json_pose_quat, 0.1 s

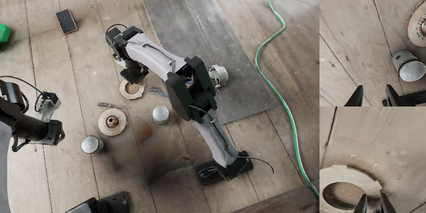R 426 -27 13, -2 -1 -100, 50 -87 0, 21. L 266 278 120, 0 0 -100, -36 -93 0, 37. Camera 88 -11 688, 29 -9 -95, -30 -95 0
{"right": {"position": [0.426, -0.027, 0.013], "rotation": [0.002, 0.966, 0.259, -0.009], "gripper": 0.021}, "left": {"position": [0.266, 0.278, 0.120], "rotation": [0.001, -0.983, 0.183, 0.002], "gripper": 0.037}}

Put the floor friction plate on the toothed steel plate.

{"right": {"position": [0.404, -0.013, 0.069], "rotation": [-0.008, 0.975, 0.220, 0.001], "gripper": 0.011}, "left": {"gripper": 0.036}}
